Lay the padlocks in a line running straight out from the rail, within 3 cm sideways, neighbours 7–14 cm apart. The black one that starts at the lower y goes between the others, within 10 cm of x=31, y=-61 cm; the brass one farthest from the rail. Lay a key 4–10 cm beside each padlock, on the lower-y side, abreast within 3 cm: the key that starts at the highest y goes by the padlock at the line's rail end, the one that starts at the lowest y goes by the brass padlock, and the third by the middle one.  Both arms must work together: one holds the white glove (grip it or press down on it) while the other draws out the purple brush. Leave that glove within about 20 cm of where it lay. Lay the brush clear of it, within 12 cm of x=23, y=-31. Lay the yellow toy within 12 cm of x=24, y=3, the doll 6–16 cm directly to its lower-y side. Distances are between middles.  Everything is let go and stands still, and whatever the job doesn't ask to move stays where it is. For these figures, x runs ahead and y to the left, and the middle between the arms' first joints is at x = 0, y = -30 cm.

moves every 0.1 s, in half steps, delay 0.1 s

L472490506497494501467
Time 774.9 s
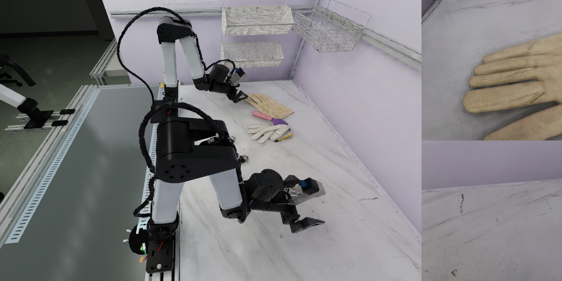C547 R575629307598521500500501400095 L545637469585538535533512406096

L445480513493486503467
L393462527485468505482
L361450540478452505500
L332464553469434511500
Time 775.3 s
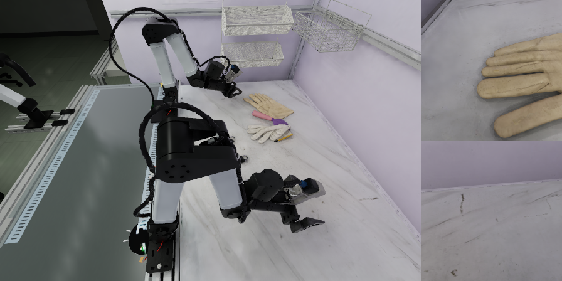C547 R575629307598521500500501400095 L536631470584538539539508408063

L314494563462424523500
L301528569453414537500
L294534572450410542500
L295524570448406538500
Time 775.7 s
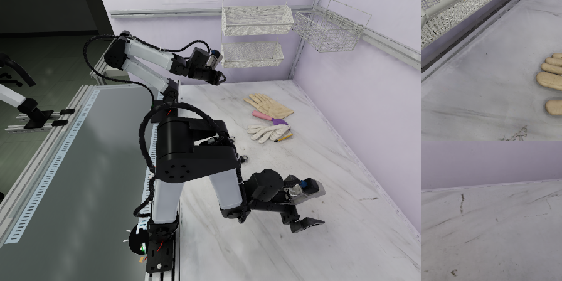C547 R575629307598521500500501400095 L512621479569545557567491426063

L291526565446406537500
L292526553447410533500
L301522538445416527500
L311516516447426521500
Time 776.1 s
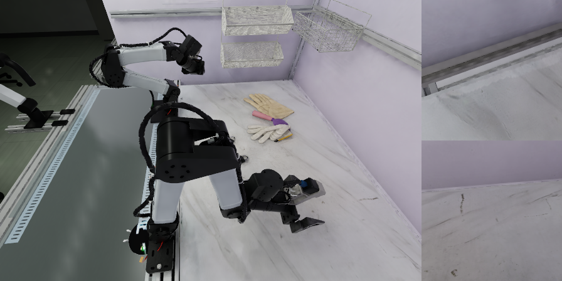C547 R575629307598521500500501400095 L480622493525567570596489475063

L325512501448438515500
L338510476453452511500
L352506461458464507500
L394502455469486504500
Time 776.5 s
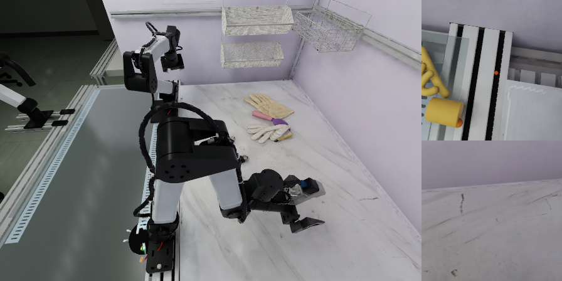C547 R575629307598521500500501400095 L446623495488582555596496527063

L428498460478500501500
L475496475488516500500
L500492488494518499500
L513490499497518501500
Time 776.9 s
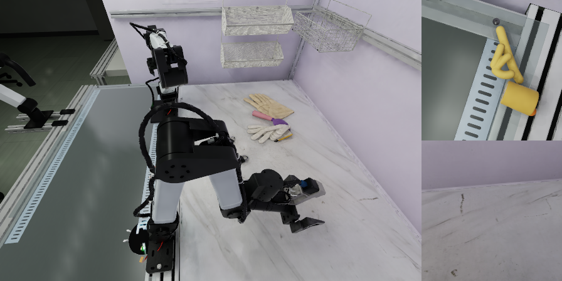C547 R575629307598521500500501400095 L432625489481588544592501538063

L512488500498512499500
L509488501498508499500
L507488500
L504492500
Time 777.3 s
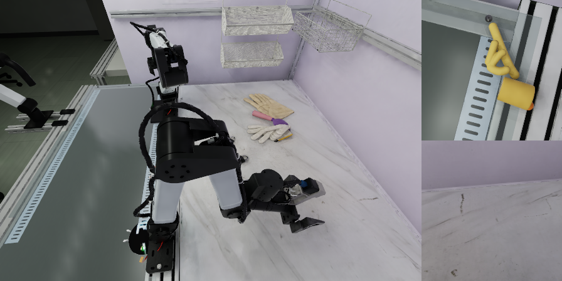C547 R575629307598521500500501400095 L433624489483588544594502533063

L503498499
L503500499
hold
hold
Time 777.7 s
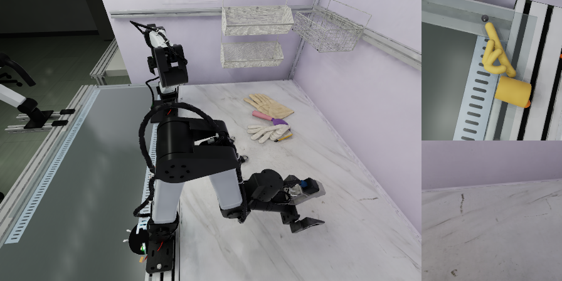C547 R575629307598521500500501400095 L433623489484589544595501532063

hold
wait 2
L504524512500508500500
L510550525500520500500
L518600542497542498500
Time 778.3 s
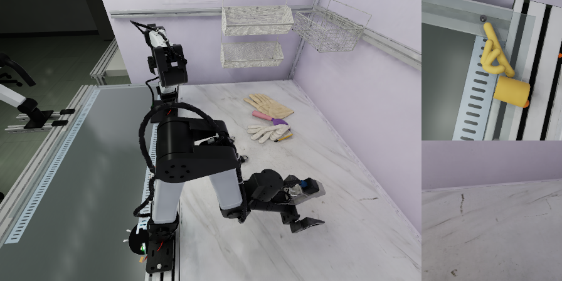C547 R575629307598521500500501400095 L434624490485589544595501530063

L524640555494560499500
L519636552500550500500
L511612550510534504500
L503566544520518506500
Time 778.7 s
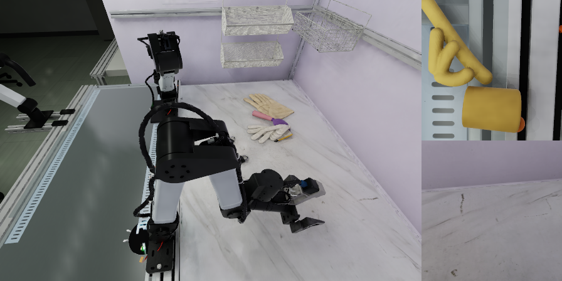C547 R575629307598521500500501400095 L438646493498594534600498509063

L496538540522508507500
L495518530518504504500
L498514518512504503500
L501512506506502501500
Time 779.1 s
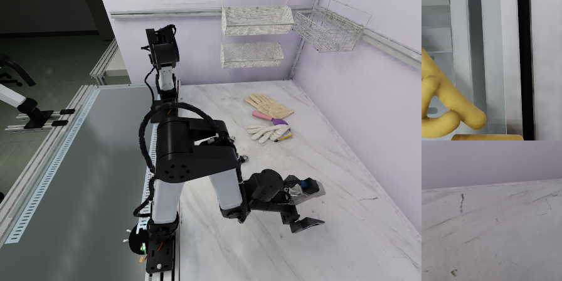C547 R574629307598521500500501400095 L437652498498591540600500504063

L503514499
L504516493
L505516492
L504516490
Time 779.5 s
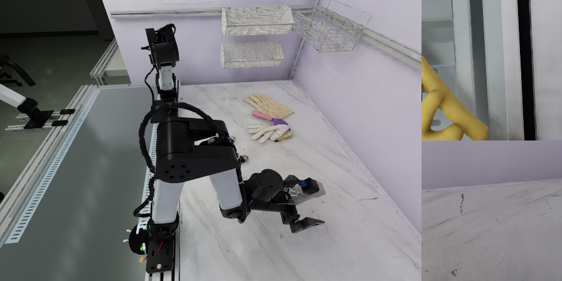C547 R574629307598521500500501400095 L437652499498591542600501504063

L504514490
L503512492
L503508495
L501508494
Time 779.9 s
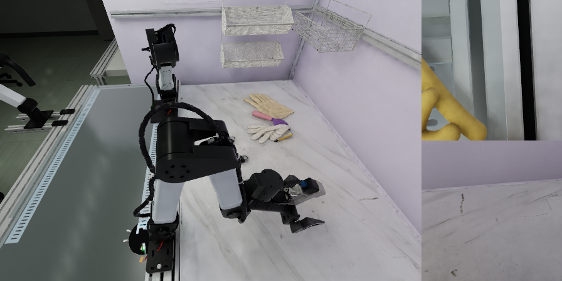C547 R574629307598521500500501400095 L437653499497590543600501504063

L503506492
L503506492
L504506490
L503506492
L503506492
L503506492
L504506493
L504504493
L504504493498500499468
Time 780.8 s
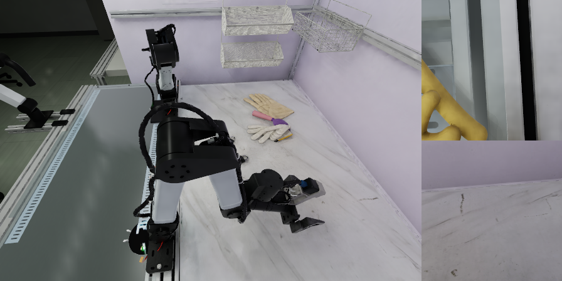C547 R574629307598521500500501400095 L437653499497590544600502503063

L503504492498500499468
L505506492497500498483
L505506492495500497490
L505504492495500497490
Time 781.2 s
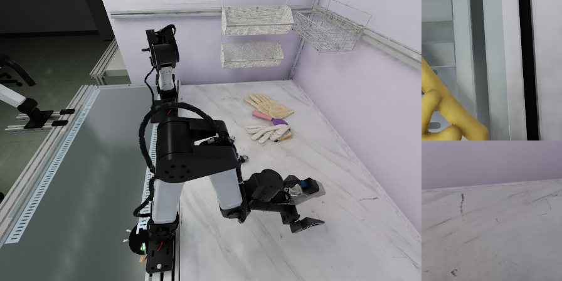C547 R574629307598521500500501400095 L437653499496589544600503503041

L504502493498500496490
L504482493
L504462493
L520440487
L526418488
L527420498506498506490
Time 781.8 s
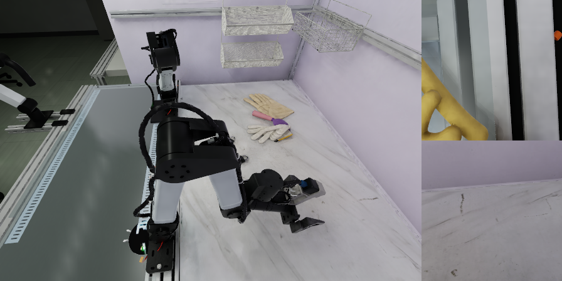C547 R574629307598521500500501400095 L440651495501592539600498502041

L521434504509496508490
L502456508508492510490
L487464518510488511490
L478462531514488511490
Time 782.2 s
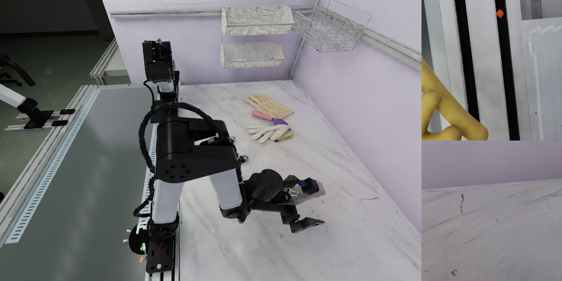C547 R574629307598521500500501400095 L447646491504593537600496499041

L478458538519492512490
L478458543521494511490
L478456546523496512490
L481462542521496511490
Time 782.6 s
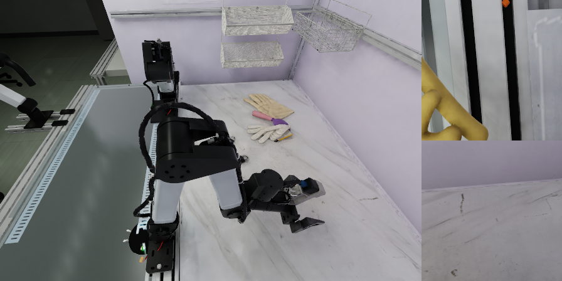C547 R574629307598521500500501400095 L446645490503593536600497501041

L486472534516498508490
L492486521510498504490
L495494511
L499498506
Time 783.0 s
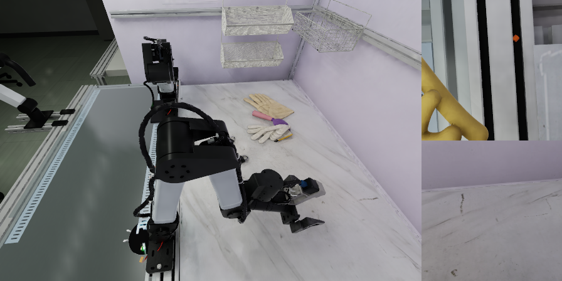C547 R574629307598521500500501400095 L444641495498590543600501503041

hold
hold
hold
hold
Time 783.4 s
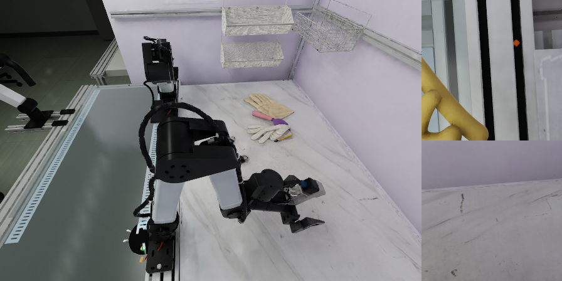C547 R574629307598521500500501400095 L444641495498590544600501503041

hold
L526496493500510500490
L551492487499520502490
L590490474500544500490
L611488459497558501490
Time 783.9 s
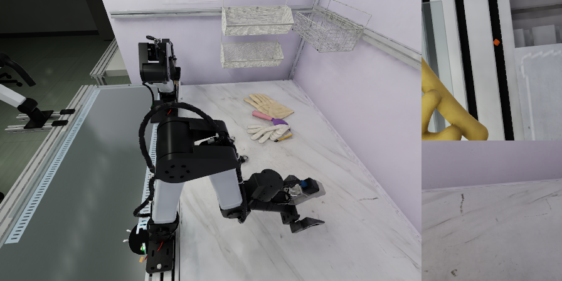C547 R574629307598521500500501400095 L450641495502590544600501493041

L611492447494566501490
L605496441493570503490
L590504436492570505490
L585506436495572504490
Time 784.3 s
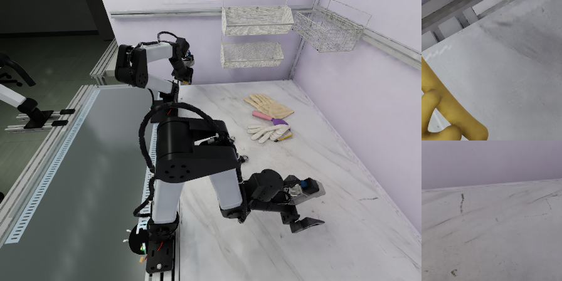C547 R574629307598521500500501400095 L471638489521589541588501453041

L581506431495574504490
L585506426497580505490
L594508418498582503490
L605508412500584500490
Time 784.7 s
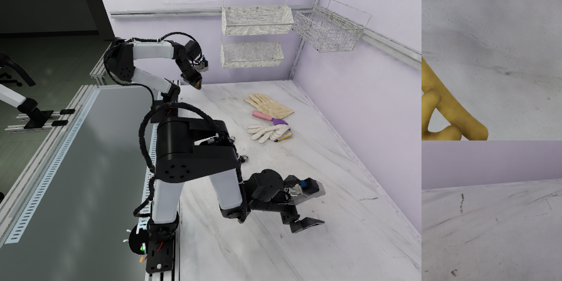C547 R574629307598521500500501400095 L485639478533590527561502421041

L612520408499564497490
L618528406501546494490
L596550430501520491490
L573564463502500489490
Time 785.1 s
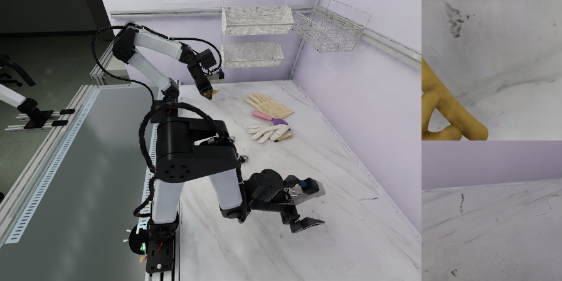C547 R574629307598521500500501400095 L502644460537592509523501403041

L541558495503488488490
L519552503504488490490
L505530503503492492490
L501518503503494495490
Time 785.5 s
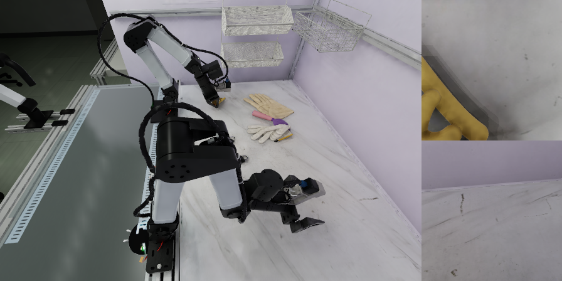C547 R574629307598521500500501400095 L509652457540591510524500403041

L493514503
L486516500
L481520500
L479522499500500507490
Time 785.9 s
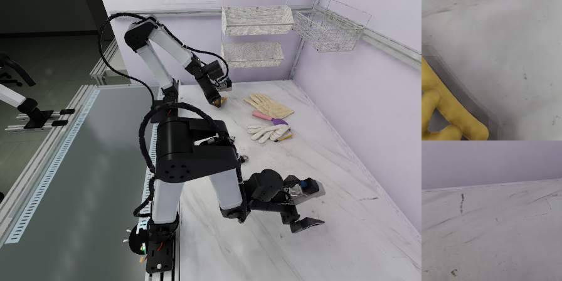C547 R574629307598521500500501400095 L511652458543589512526500403041

L481518500500500507524
L488510500501500503524
L493506500501500503517
L491506499
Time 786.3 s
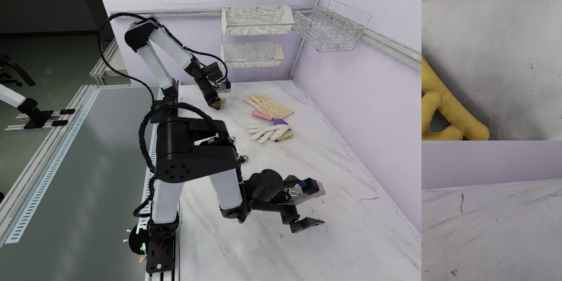C547 R574629307598521500500501400095 L510654458542590512526501404064

L491506499
L491506499
L491506499
L491506499
L491506499
L492506497
L492506497
L492506497
L491506499
L492506497
L492506497
L492506497
L492506497
L492506497
L492506497
R486504522497496505462 L492482497
R472506544495494511462 L492460497
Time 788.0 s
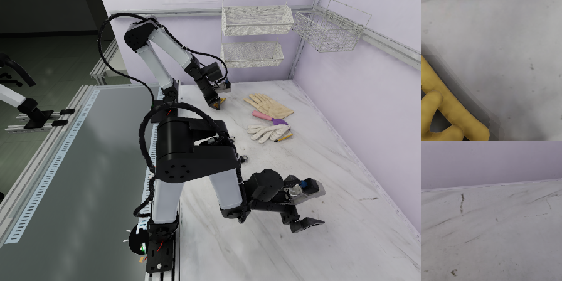C547 R574629307598521500500501400087 L509653458542590512526501404064

R448512583487484528480 L493418512497502508500
R428512611480478539500 L506376525499502506500
R416520622471472553500 L517352551497506505500
R408540620463470566500 L508360566495510508500
